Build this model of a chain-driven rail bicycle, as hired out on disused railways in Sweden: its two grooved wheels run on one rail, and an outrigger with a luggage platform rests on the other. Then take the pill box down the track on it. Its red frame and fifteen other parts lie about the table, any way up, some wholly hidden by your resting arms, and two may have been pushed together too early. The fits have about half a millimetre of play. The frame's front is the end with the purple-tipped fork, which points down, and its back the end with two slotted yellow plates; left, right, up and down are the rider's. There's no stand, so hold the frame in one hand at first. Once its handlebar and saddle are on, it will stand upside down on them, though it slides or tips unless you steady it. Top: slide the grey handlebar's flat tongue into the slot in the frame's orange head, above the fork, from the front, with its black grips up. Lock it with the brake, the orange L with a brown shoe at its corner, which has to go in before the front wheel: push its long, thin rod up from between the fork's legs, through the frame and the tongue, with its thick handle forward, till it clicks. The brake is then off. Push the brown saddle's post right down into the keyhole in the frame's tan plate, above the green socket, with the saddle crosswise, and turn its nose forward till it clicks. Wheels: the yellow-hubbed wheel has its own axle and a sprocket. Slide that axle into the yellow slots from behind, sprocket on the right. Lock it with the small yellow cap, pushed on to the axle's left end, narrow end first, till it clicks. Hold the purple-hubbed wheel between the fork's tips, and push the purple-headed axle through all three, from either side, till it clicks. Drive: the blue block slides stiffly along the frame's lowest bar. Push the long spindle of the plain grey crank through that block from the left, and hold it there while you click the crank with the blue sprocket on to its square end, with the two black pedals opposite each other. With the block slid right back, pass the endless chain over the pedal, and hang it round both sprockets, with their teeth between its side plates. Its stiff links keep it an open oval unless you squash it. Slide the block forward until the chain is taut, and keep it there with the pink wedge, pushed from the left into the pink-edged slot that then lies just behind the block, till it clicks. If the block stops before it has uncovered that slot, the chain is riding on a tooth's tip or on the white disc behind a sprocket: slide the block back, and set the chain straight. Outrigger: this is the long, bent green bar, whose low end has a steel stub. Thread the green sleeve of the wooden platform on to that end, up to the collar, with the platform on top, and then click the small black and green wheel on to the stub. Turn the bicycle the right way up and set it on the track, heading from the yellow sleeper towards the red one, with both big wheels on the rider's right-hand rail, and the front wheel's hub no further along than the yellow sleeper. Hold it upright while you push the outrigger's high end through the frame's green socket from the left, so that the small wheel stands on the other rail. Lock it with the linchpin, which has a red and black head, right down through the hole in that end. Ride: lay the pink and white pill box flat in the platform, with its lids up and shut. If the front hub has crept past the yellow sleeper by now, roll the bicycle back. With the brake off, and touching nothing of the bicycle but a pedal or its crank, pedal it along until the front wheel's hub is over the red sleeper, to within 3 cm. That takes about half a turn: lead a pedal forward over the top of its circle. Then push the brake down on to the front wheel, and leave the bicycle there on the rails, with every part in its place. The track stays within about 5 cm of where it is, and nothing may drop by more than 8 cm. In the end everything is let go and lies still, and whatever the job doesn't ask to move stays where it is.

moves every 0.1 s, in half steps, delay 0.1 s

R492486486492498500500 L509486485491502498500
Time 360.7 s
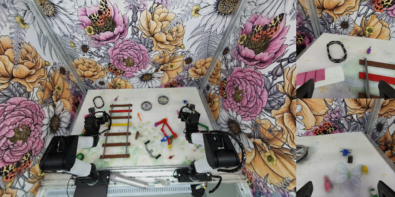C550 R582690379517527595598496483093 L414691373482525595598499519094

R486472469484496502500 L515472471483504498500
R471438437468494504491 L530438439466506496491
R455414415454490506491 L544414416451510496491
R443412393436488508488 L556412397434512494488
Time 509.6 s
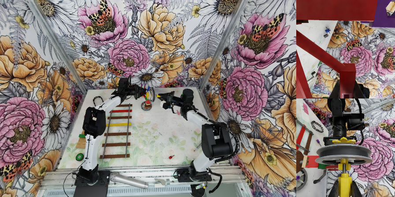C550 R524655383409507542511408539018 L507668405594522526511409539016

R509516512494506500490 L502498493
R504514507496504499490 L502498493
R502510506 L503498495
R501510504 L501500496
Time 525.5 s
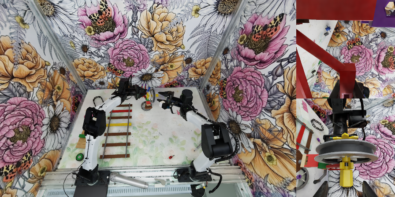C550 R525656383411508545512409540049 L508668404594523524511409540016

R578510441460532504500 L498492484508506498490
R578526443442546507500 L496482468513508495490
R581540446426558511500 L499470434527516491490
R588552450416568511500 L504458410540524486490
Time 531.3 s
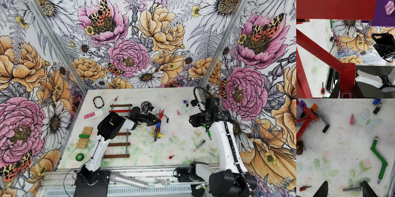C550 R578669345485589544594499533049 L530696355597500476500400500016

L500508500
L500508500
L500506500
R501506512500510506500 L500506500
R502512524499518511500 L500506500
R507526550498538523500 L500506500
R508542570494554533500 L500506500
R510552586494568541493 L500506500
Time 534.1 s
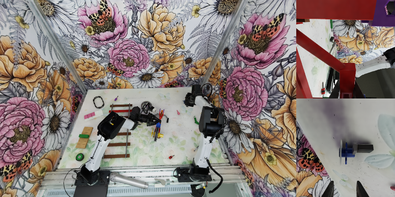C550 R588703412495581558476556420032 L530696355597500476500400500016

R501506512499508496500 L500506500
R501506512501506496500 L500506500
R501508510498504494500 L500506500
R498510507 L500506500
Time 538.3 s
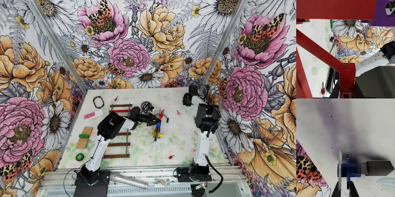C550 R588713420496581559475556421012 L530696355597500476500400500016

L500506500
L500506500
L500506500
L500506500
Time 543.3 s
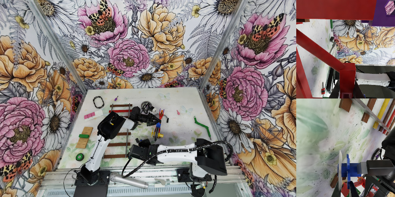C550 R500703321483575564463434566012 L530696355597500476500400500016

R478520520513494503490 L500506500
R483528515509498502490 L500506500
R488532511508500500490 L500506500
R492532510506500500490 L500506500
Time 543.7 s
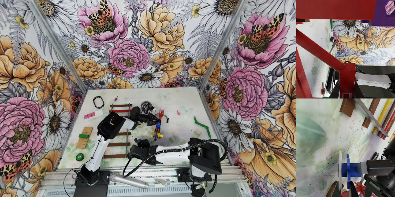C550 R498708323480572567462431562012 L530696355597500476500400500016

R492520510506500500490 L500506500
R492510508 L500506500
R492502508 L500506500
R496500507 L500506500
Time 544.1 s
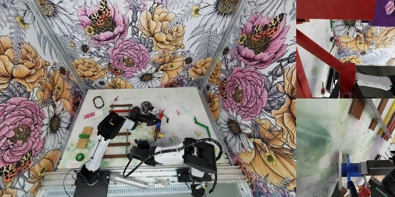C550 R498712324480571567462431561012 L530696355597500476500400500016

R498500507 L500506500
R500502506 L500506500
R500502506 L500506500
R500502506 L500506500
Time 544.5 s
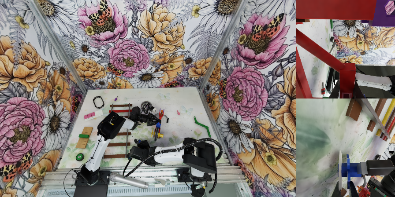C550 R497712324479570568462430561012 L530696355597500476500400500016

R500500506 L500506500
R499496504 L500506500
R499498502 L500506500
R499498502 L500506500
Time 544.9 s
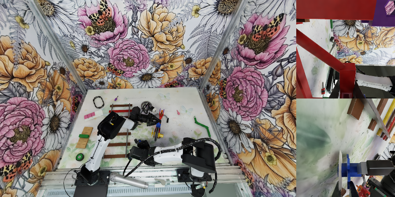C550 R497712324480570569461430560012 L530696355597500476500400500016

L500506500
L500506500
R498498501 L500506500
L500506500
L500506500
R498498501 L500506500
L500506500
L500506500
L500506500
L500506500
R498498501 L500506500
L500506500
L500506500
L500506500
R500500500500500500532 L500506500
R500498500500500500532 L500506500
R500500500500500500524 L500506500
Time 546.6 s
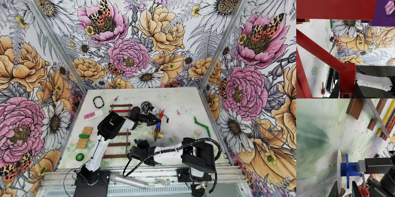C550 R497712325480570569461430560030 L530696355597500476500400500016

L500506500
L500506500
L500506500
L500506500
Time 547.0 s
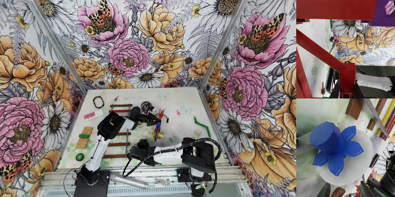C550 R497712325480570569461430560042 L530696355597500476500400500016

L500506500
L500506500
L500506500
L500506500
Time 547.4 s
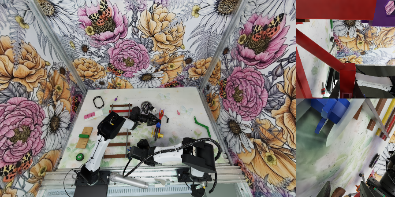C550 R497712325480570569461430560042 L530696355597500476500400500016

R502492493 L500506500
R504486484 L500506500
R510470468 L500506500
R514452457 L500506500
R510442452 L500506500
R512444458 L500506500
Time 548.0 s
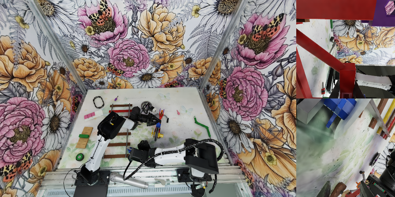C550 R498709321481570569460430560042 L530696355597500476500400500016

R514456476499504504500 L500506500
R515462488 L500506500
R508438500498502509500 L500506500
R502412506496500516500 L500506500
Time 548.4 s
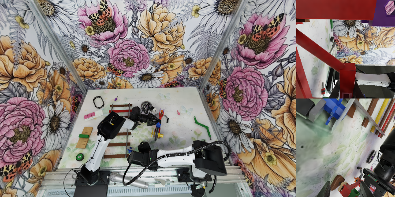C550 R499703318480570569462430560042 L530696355597500476500400500016

R505382511496500524500 L500506500
R510368514494496524500 L500506500
R523368509493494522500 L500506500
R530372505493490520500 L500506500
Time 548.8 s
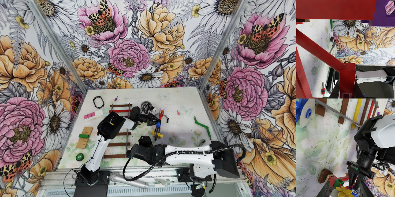C550 R499684321472566570474425560042 L530696355597500476500400500016

R547394504490496517500 L500506500
R560412507487500514500 L500506500
R581454518478516510496 L500506500
R595486525473530507500 L500506500
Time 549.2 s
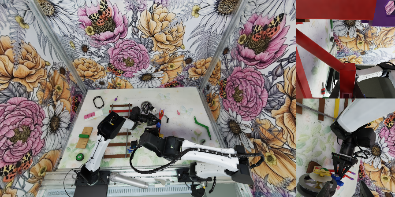C550 R507666325467563570485423562042 L530696355597500476500400500016

R604512525467542507500 L500506500
R604524518465546509500 L500506500
R606522510464552513500 L500506500
R606518501465554517500 L500506500
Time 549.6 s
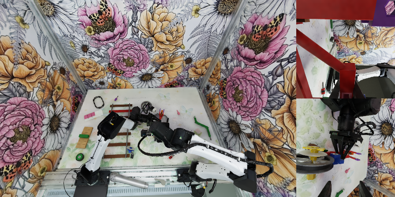C550 R524667333483571568503431572039 L530696355597500476500400500016

R609516490466560519500 L500506500
R611518482466562521500 L500506500
R610518469468566521500 L500506500
R608518462469568523500 L500506500
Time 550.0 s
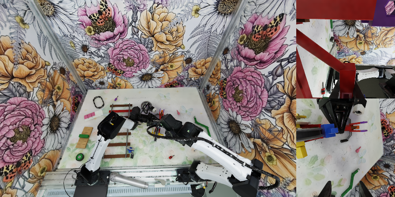C550 R543669335501580561532442575039 L530696355597500476500400500016

R601518451469570523495 L500506500
R597516446469570523495 L500506500
R582520448471570524500 L500506500
R568526453471572524500 L500506500
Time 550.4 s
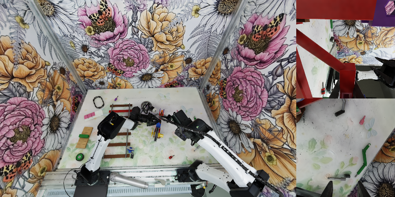C550 R562671331516587547564455562035 L530696355597500476500400500016

R552536468474572525500 L500506500
R541544483474572525500 L500506500
R533548491476572527500 L500506500
R531550494478572526500 L500506500
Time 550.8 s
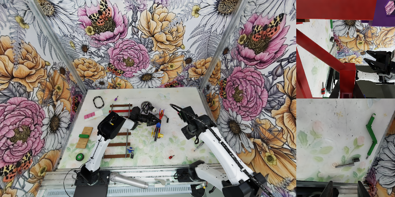C550 R573676329524593529587466536035 L530696355597500476500400500016

R529548492482574527500 L500506500
R529548491482574527500 L500506500
R528550489484574527500 L500506500
R529552486484574527500 L500506500
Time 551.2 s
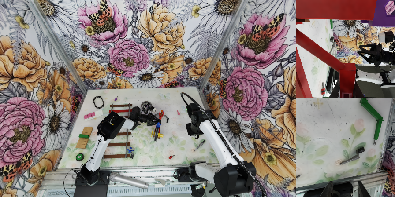C550 R582683330523597511597476501035 L530696355597500476500400500016

R527556485484576525500 L500506500
R526560481482576525500 L500506500
R524564481481576523500 L500506500
R524566479481576523500 L500506500
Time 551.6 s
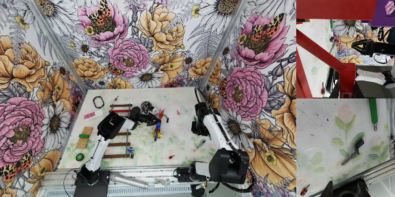C550 R590690330517599497592483464035 L530696355597500476500400500016

R521566478483574521500 L500506500
R518566475483574521500 L500506500
R514558474484566519500 L500506500
R508552475486560518500 L500506500
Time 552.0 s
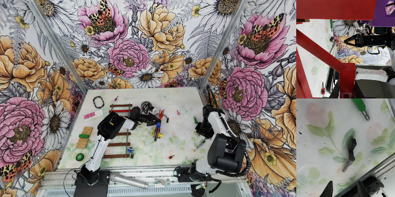C550 R598700328507599485572484433035 L530696355597500476500400500016

R498540478488546518500 L500506500
R490530478489536515500 L500506500
R480520480491522515500 L500506500
R477512481493512512500 L500506500
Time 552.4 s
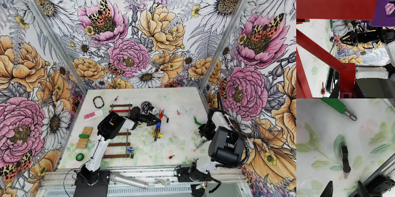C550 R602705327500598481555484418035 L530696355597500476500400500016

R474510480493506512500 L500506500
R474508478493504512500 L500506500
R474508478493504512500 L500506500
R474508478493504512500 L500506500
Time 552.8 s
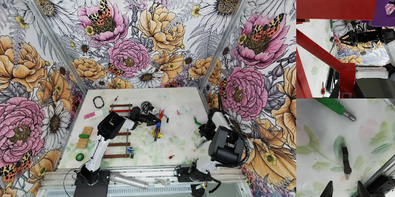C550 R602706327499598481553485417035 L530696355597500476500400500016

R478504481492504510500 L500506500
R484500486494502508500 L500506500
R489500490495500505500 L500506500
R494500493 L500506500
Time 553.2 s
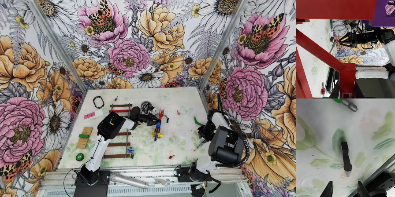C550 R600707326495598480552485416035 L530696355597500476500400500016

R497500495 L500506500
L500506500
L500506500
L500506500
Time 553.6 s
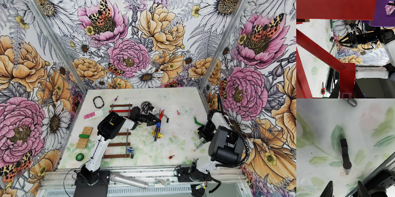C550 R599706325494597479552485416035 L530696355597500476500400500016

L500506500
L500506500
R506510498 L500506500
R510520497 L500506500
R514532496501500498500 L500506500
R518538499505500495500 L500506500
R520534505507498494500 L500506500
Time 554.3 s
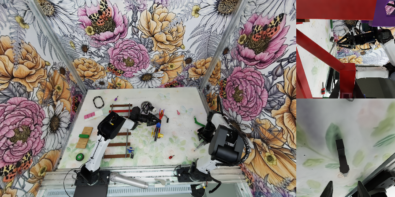C550 R599710323492597476552483416035 L530696355597500476500400500016

R519530510507496494500 L500506500
R518526512507496494500 L500506500
R515522511507496494500 L500506500
R515520509507496494500 L500506500
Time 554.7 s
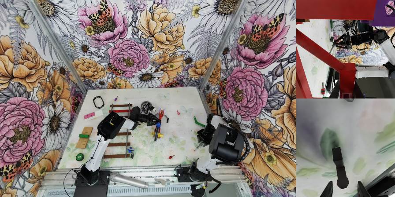C550 R599714322492597476551484416035 L530696355597500476500400500016

R515514511507496494500 L500506500
R515516509505496495500 L500506500
R514516507505498495500 L500506500
R512514507505498495500 L500506500
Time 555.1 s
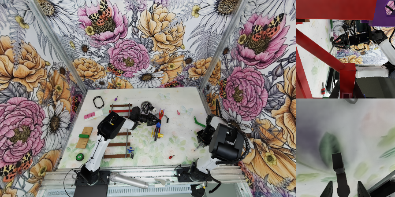C550 R600717322492597477551484416035 L530696355597500476500400500016

R512508507505498495500 L500506500
R513504511505496495500 L500506500
R513502509503496495490 L500506500
R512502507503496495490 L500506500
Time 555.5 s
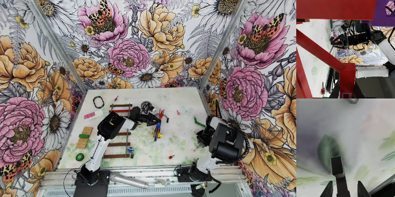C550 R600718322493597478551484416033 L530696355597500476500400500016

R512502507503498495495 L500506500
R510500508503498495500 L500506500
R510500506 L500506500
R507500502 L500506500
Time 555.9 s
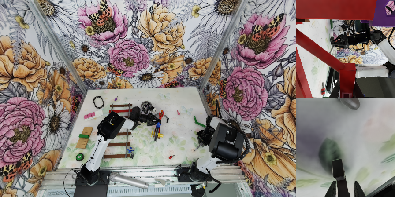C550 R601718322494597478552484416026 L530696355597500476500400500016

R505498503501500498474 L500506500
R502498501499500498474 L500506500
R501500502499500498486 L500506500
R498500501500500500486 L500506500
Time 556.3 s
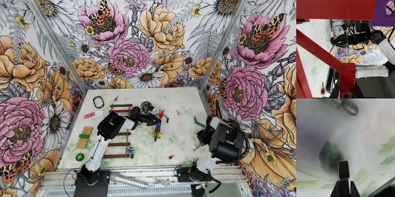C550 R601718322495598479552484416014 L530696355597500476500400500016

R498500501500500500486 L500506500
L500506500
L500506500
L500506500
L500506500
L500506500
L500506500
L500506500
L500506500
R498490501 L500506500
R498480501 L500506500
R499462502 L500506500
R498444507500504500490 L500506500
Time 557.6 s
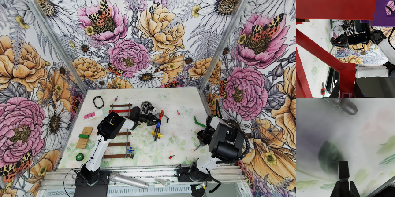C550 R601718322495597478552484416014 L530696355597500476500400500016

R495440514504518499490 L498506501
R490444517504530499490 L500506500
R482462519504550501490 L500506500
R474476527505566503490 L500506500
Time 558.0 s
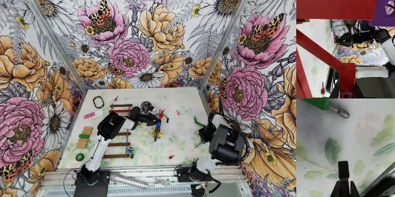C550 R602711325495598479545484412014 L530696355597500476500400500016

R469484533505576503490 L500506500
R469486539505582503490 L500506500
R470488543505586505490 L500506500
R470492543504588507490 L500506500
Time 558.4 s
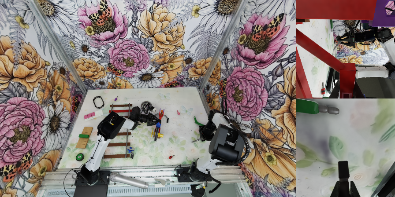C550 R600709329490598484512485402014 L530696355597500476500400500016

R470492545502588508490 L500506500
R471492549503586510490 L500506500
R475492546502572508490 L500506500
R477492539502558508490 L500506500
